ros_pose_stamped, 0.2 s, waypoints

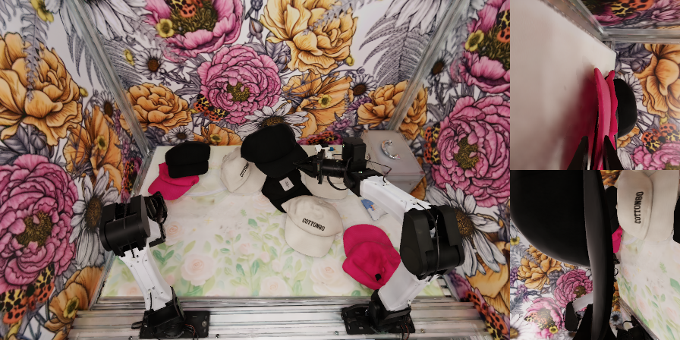R 423 -87 243, 36 91 -22, -19 -16 -97, 5. L 451 454 36, 93 19 -32, 31 7 95, 15. Camera -133 58 866, 65 0 -76, -2 -100 -1
right_pose: {position: {x: 0.4225, y: -0.0870, z: 0.2428}, orientation: {x: -0.758, y: 0.192, z: -0.083, w: 0.618}}
right_gripper: {position: 0.0052}
left_pose: {position: {x: 0.4515, y: 0.4542, z: 0.0360}, orientation: {x: 0.511, y: 0.630, z: 0.452, w: 0.371}}
left_gripper: {position: 0.0147}

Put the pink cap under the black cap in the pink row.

right_pose: {position: {x: 0.4226, y: -0.0870, z: 0.2431}, orientation: {x: -0.758, y: 0.191, z: -0.084, w: 0.619}}
right_gripper: {position: 0.0000}
left_pose: {position: {x: 0.4515, y: 0.4543, z: 0.0374}, orientation: {x: 0.510, y: 0.628, z: 0.455, w: 0.373}}
left_gripper: {position: 0.0000}
